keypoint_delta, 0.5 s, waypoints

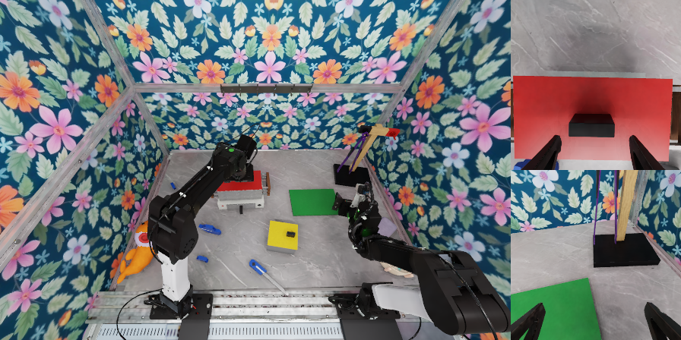R 393 677 406, 19 31 93, 98 1 -21, 93. L -65 622 469, -2 91 41, 100 0 6, 67. Camera 804, 0 77 63, 100 0 0

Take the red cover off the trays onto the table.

L496520511496500500505500501
